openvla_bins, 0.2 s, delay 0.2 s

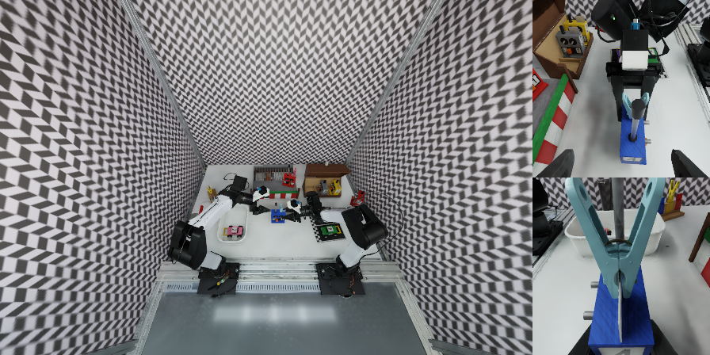R 101 209 852, -96 20 22, -1 -76 65, 34. L 7 136 782, 90 26 36, 4 77 -64, 77. Camera 896, -1 -63 -77

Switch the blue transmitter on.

128 127 127 128 128 128 0 123 140 145 123 122 126 253
